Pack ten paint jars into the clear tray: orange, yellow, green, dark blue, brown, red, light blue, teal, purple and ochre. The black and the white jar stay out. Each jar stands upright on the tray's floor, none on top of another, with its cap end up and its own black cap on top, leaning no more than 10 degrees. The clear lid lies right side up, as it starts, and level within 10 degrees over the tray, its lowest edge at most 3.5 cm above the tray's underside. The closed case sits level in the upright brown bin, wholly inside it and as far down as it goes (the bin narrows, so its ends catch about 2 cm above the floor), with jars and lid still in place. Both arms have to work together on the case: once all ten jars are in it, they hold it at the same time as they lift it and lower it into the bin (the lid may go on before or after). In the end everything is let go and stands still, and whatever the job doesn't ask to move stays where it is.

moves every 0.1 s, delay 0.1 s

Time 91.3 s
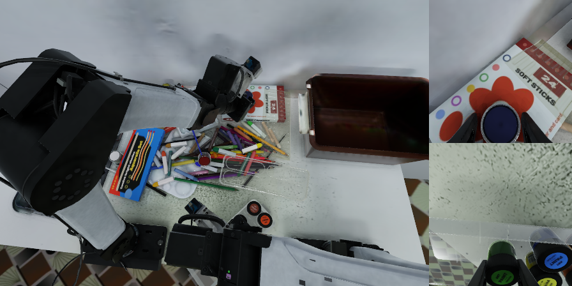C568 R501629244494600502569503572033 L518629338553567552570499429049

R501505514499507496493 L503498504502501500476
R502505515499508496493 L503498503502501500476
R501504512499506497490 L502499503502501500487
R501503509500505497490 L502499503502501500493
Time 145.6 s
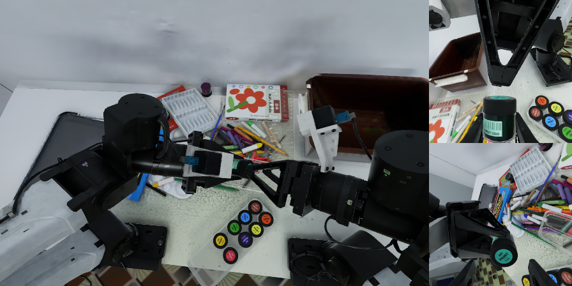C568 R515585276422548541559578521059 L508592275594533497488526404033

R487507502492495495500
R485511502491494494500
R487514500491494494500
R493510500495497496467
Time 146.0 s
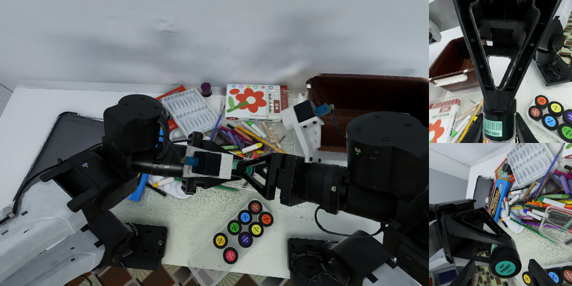C568 R511588277423555533562576517059 L508593275595533497488526404033

R496504499498498498467
R498501498500499500481
R501500499500500499492
R501501499500500499492
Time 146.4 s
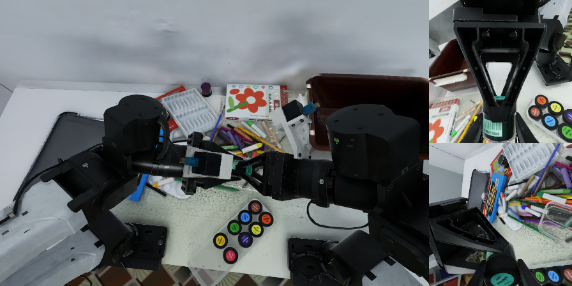C568 R509590277424558529564576515034 L508593275594533497488526404033

R500501499500500499492
L500499501500500500518
L500499501500500500518
L500499500500500500512
hold
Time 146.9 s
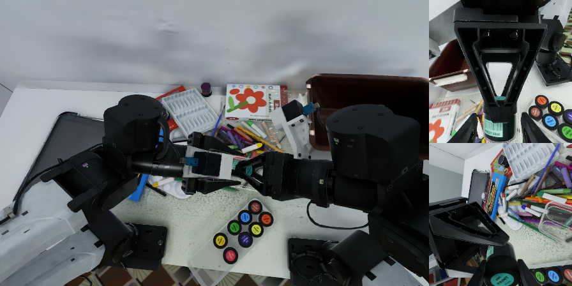C568 R509590277424558529564576515034 L508593275594533497488526404049

R501501499 L498501496499502501500
R502502499 L496503493498504502500
R506499497502501501490 L488501489497505502500
R511497494505502502490 L480499488496506502500
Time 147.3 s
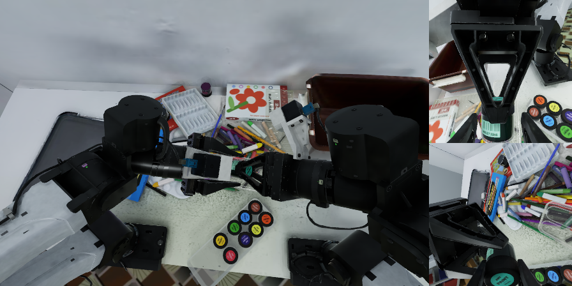C568 R509590277424558529564575516034 L507593274594533495486525404049

R513501488504500500490 L474491494498503501500
R514508484500497496490 L472486498500502500500
R512522480494494488490 L476489510499495502500
R511529477490492482490 L481495519497490505500
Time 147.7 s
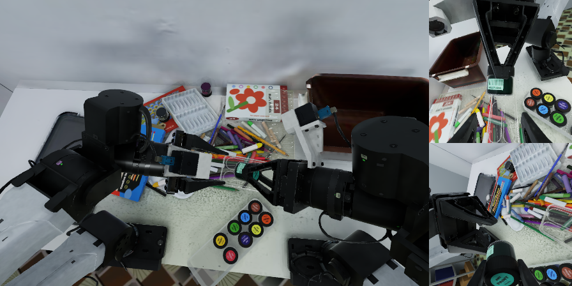C568 R513588274424557532564574521034 L499590276595533498489527404049

R504530472490489478490 L490505534492481510500
R498529469493487476490 L495511549489473515500
R491530464496484475490 L497518565486464517500
R487530463499484474490 L496522576485457518500
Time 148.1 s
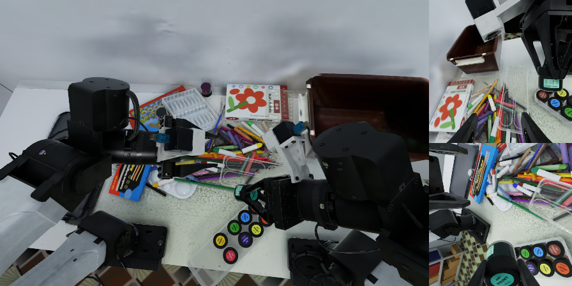C568 R510595265432572516573563527034 L497591285591540511503521402049

R481530460503483474490 L494522580487453514500
R476529460506482475490 L491520583489449512500
R474529459509481476490 L488515582493446507500
R472529461511481477490 L487512581496445503500
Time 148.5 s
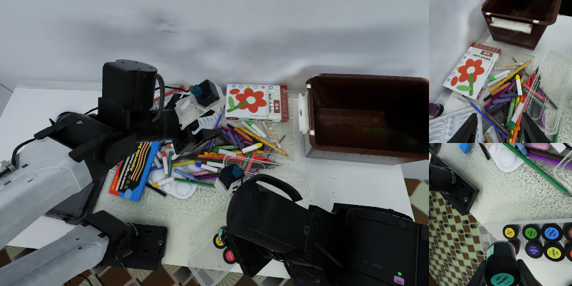C568 R501606248453588499576541551034 L497601305573559536539508408049

R475524468510484482490 L484510578500443499500
R479523475508488485490 L481508575503442495500
R487519489506495489490 L479505570508442491500
R491516498504500491490 L478502566511442488500
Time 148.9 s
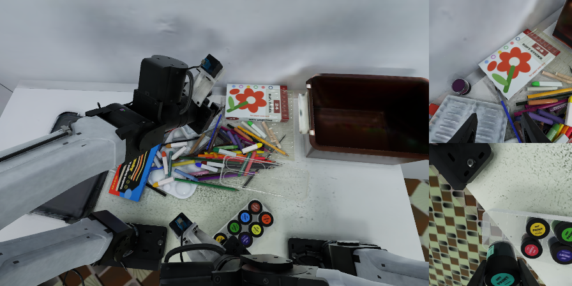C568 R491615233474596497567520572034 L493611327542564565581506442049

R496513503503502493490 L478501557515443485500
R499511504502503493490 L477502551517444483500
R502508503502503494490 L480506538517453486500
R504505503502502495490 L483510529515461488500
